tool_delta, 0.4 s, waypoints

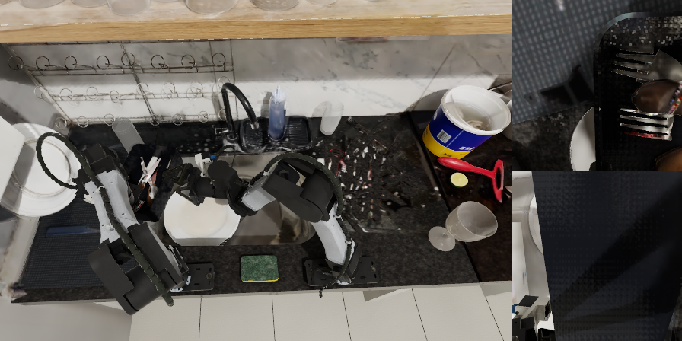R -244 749 403, -96 17 22, 16 99 -5, 93. L -356 750 310, -20 98 3, 22 1 98, 3. Camera 872, 0 86 51, 100 0 0

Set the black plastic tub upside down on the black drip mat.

R499507530497500501500 L500500500500500500497
